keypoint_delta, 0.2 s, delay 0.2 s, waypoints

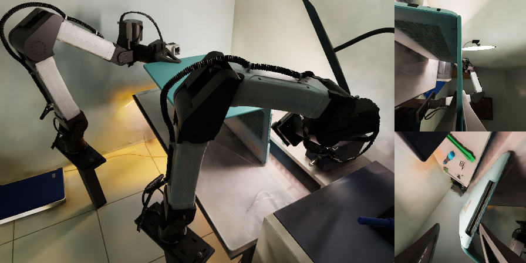R 234 422 555, -11 46 88, -73 56 -39, 69. L -66 384 795, 90 5 -43, 6 -100 2, 6. Camera 632, 0 65 76, 100 0 0

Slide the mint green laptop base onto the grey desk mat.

R496529497495532491473504481 L499504501498506498498494498
